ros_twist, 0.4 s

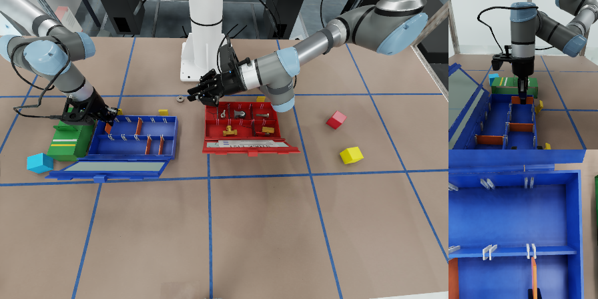R 376 -387 55, -2 0 -100, -6 -100 0, 3. L 381 -50 217, -1 -91 -42, -100 1 0, 24. Camera 803 7 704, -41 7 -91, 5 100 5

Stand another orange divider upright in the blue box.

right_twist: {linear: {x: 0.001, y: 0.000, z: -0.007}, angular: {x: 0.00, y: 0.00, z: 0.00}}
right_gripper: {position: 0.000}
left_twist: {linear: {x: 0.000, y: 0.000, z: 0.000}, angular: {x: 0.00, y: 0.00, z: 0.00}}
left_gripper: {position: 0.024}
